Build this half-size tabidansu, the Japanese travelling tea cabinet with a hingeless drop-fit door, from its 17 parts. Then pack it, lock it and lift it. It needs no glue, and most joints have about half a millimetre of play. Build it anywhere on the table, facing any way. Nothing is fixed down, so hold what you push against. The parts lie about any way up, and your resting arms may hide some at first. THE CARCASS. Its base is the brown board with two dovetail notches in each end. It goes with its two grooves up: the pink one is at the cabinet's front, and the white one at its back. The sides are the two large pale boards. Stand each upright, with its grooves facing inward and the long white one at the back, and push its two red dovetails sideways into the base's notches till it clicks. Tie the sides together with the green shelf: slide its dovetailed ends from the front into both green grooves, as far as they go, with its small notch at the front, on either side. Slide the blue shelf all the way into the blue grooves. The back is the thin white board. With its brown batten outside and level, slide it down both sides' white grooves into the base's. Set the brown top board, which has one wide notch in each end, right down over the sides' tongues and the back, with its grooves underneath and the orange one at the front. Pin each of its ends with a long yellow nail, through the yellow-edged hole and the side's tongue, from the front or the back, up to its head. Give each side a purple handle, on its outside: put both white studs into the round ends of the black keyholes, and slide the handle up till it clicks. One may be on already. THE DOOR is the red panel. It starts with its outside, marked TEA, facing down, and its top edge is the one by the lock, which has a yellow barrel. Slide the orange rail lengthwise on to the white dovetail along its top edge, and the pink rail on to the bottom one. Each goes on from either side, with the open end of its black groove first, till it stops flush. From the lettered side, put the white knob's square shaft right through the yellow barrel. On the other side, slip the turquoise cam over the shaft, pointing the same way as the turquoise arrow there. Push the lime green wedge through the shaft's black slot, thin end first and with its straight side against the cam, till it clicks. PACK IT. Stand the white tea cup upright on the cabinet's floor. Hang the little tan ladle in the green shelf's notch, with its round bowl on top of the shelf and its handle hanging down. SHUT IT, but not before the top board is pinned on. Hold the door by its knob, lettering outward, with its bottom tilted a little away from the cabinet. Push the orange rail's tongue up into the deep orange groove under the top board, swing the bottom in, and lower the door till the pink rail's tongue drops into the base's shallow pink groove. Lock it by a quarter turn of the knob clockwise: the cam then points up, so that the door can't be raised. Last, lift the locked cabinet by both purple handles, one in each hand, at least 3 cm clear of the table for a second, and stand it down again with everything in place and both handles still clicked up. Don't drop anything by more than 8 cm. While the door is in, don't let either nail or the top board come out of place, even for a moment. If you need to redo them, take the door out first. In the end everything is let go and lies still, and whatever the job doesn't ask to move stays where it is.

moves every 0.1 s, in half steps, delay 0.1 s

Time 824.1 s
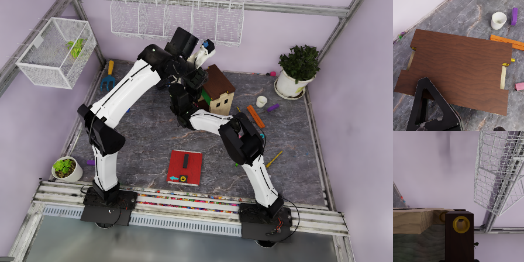C560 R513673410551501586500400500016 L510652391550573547565505424047

R500484500
R502480500
R502480500
R502480500
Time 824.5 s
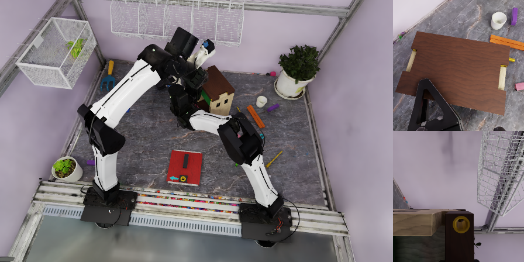C560 R512674410551501586501400500016 L510652391550573547565505424047

R502480498
R502480500
R502480500
R502482498
R502486498
R502490498
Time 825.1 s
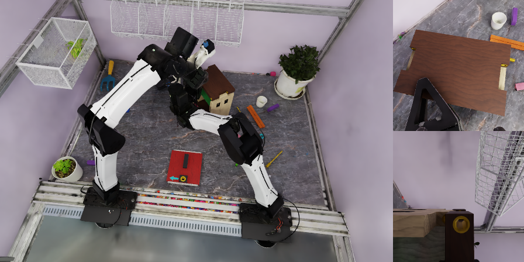C560 R512673411552501585500400501016 L510652391550573547565505424047

R502490498
R502490498
R502490498
R502490498
R502492498
R502492498
R502492498
R502492498
R502492498
R502492498
R500492498
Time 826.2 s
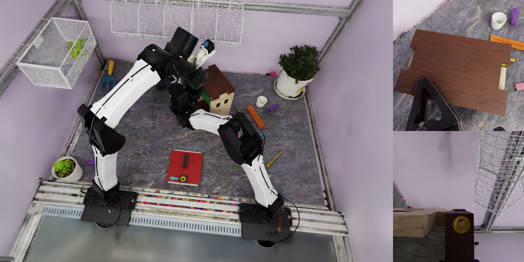C560 R512673411552501585500400501016 L510652391550573547565505424047

R500496500
hold
hold
R496502502
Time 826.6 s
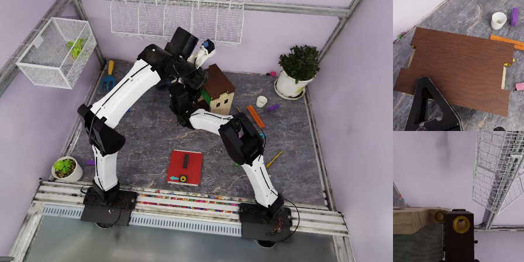C560 R513672410553500585500400500016 L510652391550573547565505424047

R498502502
R496502502
R494504503500496498490
R494504503
R496504502
R496504502
R496504500
R496504500
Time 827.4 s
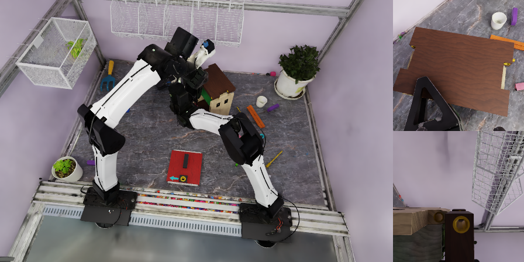C560 R513671410552500585500400500016 L510652391550573547565505424047

R498506500
R500506500
R500506500
R500504500
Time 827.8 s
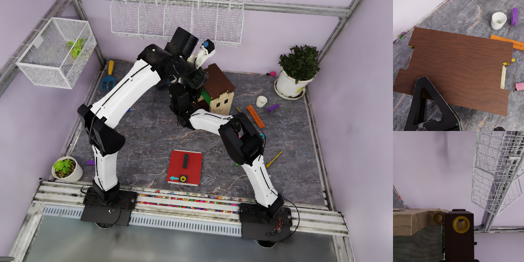C560 R513672410552500586500400500016 L510652391550573547565505424047

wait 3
R500504500
R500504500
R500506500
R500506500
R502508500
R504508500
R502508500
R498504498
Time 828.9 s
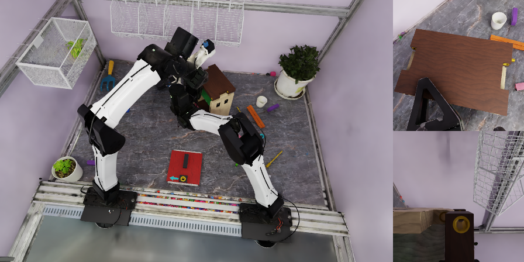C560 R513673410551500586499400500016 L510652391550573547565505424047

R496502500
R496502500
R498504502
R498504504
R501506506
R501508508
R498510504
R496512502
R496516500
R496518498
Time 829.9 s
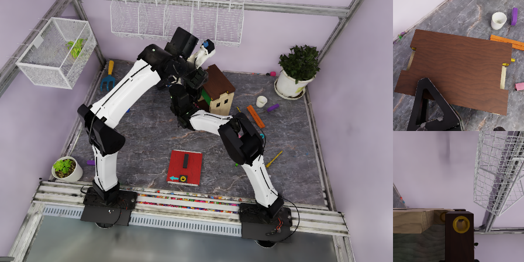C560 R513673410551500586500400500016 L510652391550573547565505424047

R498520500
R500520504
R500518504
R498520502
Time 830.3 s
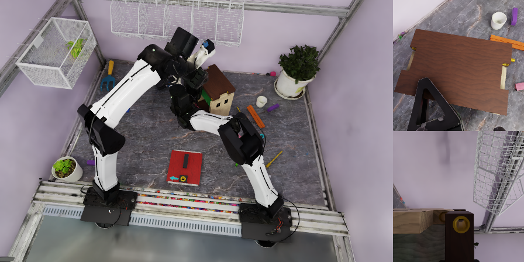C560 R513673410551499586500400499016 L510652391550573547565505424047

R498520502
R498520502
R498520502
R498520502
R498518502
R498518502
R498514502
R500508500
hold
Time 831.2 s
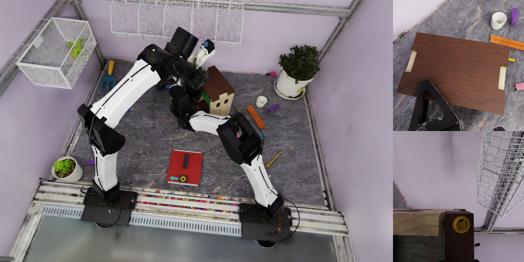C560 R512675410551500586499400500016 L510652391550573547565505424047

R502494500
R502494500
R502494500
R500494500
R500494500
R500494500
R500494500
R500496500
R500496500
R500494500
R500496500
R500496500
R500496500
R500496500
R500498498
R498502498
R498504498
R500508498
R500508500
R502508500
R500508500
R500508500
R500508498
R500508500
R500508500
R502508500
R500508500
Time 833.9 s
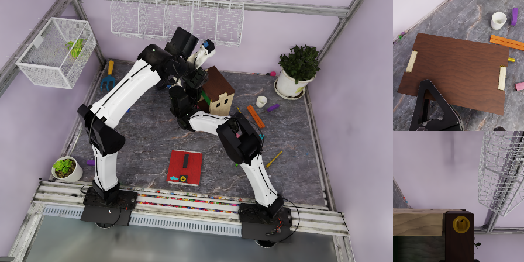C560 R512676410551500586500400500016 L510652391550573547565505424047

R500508498
R500508500
R502508500
R502508500
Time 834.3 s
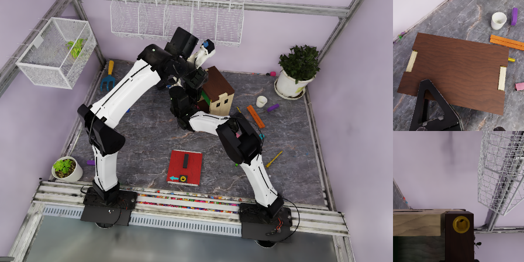C560 R512676410551500586501400499016 L510652391550573547565505424047

R500508498
R500506498
R502506500
R502504500
R500504500
R500504498
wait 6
R500502500500500502530
R500504500500500502530
R500502500500500500524
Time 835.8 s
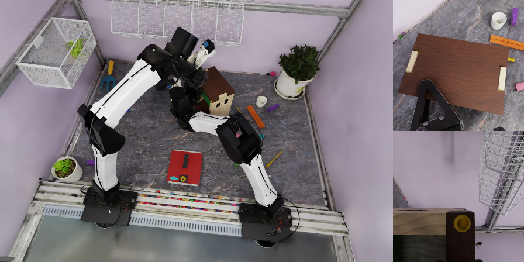C560 R513677410552500586500400500032 L510652391550573547565505424047

R498494502
R496494502
R496494502
R496494502
R498494502
R496494502
R496494502
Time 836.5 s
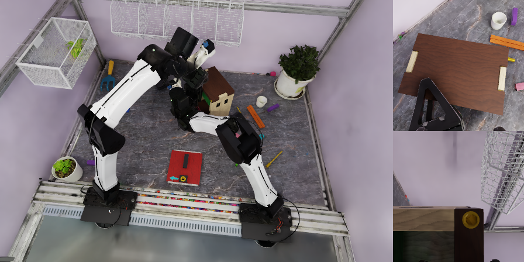C560 R513677410552500585500400500044 L510652391550573547565505424047

R496494502
R498494504
R498494502
R498496502
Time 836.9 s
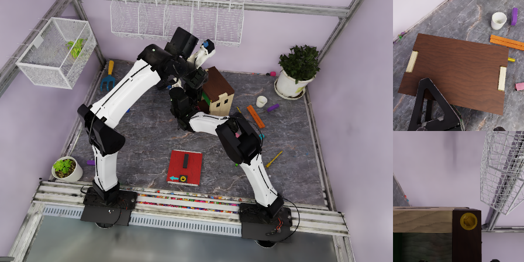C560 R513677410552500585500400500044 L510652391550573547565505424047

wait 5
L492496497498500500500
L485492496496502502500
R497502490 L479490492496504502500
R494502483500502500500 L477484489494506505500
